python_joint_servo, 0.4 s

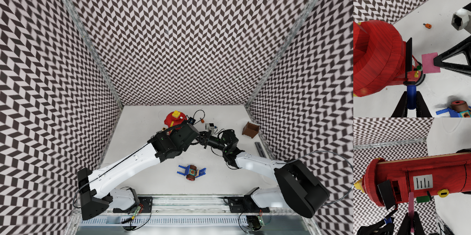R joints 28 85 33 47 -34 90, 312 -24 204, 45 89 -6, -7 -3 -100, 6. L joints -57 83 82 -51 -30 -11, 278 44 256, 70 -17 -69, -46 -85 -26, 12. Camera -44 66 797, 63 1 -78, 0 -100 -1
right.servo_j([0.496, 1.480, 0.584, 0.827, -0.598, 1.577])
right.gripper.move(0.006)
left.servo_j([-0.998, 1.455, 1.432, -0.884, -0.530, -0.195])
left.gripper.move(0.012)

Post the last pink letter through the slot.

right.servo_j([0.504, 1.476, 0.602, 0.875, -0.578, 1.569])
right.gripper.move(0.000)
left.gripper.move(0.007)
